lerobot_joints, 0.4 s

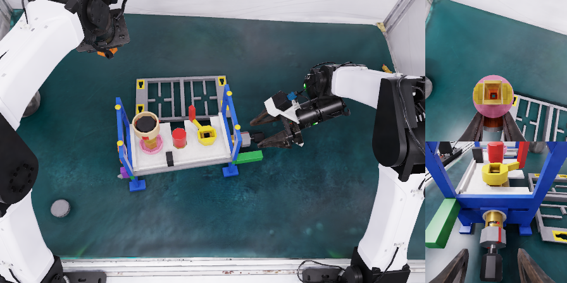R joints 5 128 83 -65 -65 -109, 335 -127 64, -21 90 -39, 98 20 -7, 59. L joints -16 116 109 -53 -20 -27, 499 227 195, 56 20 -80, 31 -95 -3, 20. Camera -14 21 724, 44 -5 -90, -2 -100 5
{"right_j1.pos": 4.6, "right_j2.pos": 127.7, "right_j3.pos": 82.6, "right_j4.pos": -65.2, "right_j5.pos": -65.3, "right_j6.pos": -109.4, "right_grip.pos": 63, "left_j1.pos": -15.8, "left_j2.pos": 115.7, "left_j3.pos": 108.9, "left_j4.pos": -52.5, "left_j5.pos": -20.4, "left_j6.pos": -27.2, "left_grip.pos": 22}

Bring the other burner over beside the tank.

{"right_j1.pos": 4.6, "right_j2.pos": 127.7, "right_j3.pos": 82.6, "right_j4.pos": -65.2, "right_j5.pos": -65.3, "right_j6.pos": -109.4, "right_grip.pos": 64, "left_j1.pos": -21.1, "left_j2.pos": 105.7, "left_j3.pos": 105.1, "left_j4.pos": -56.3, "left_j5.pos": -13.8, "left_j6.pos": -19.3, "left_grip.pos": 0}
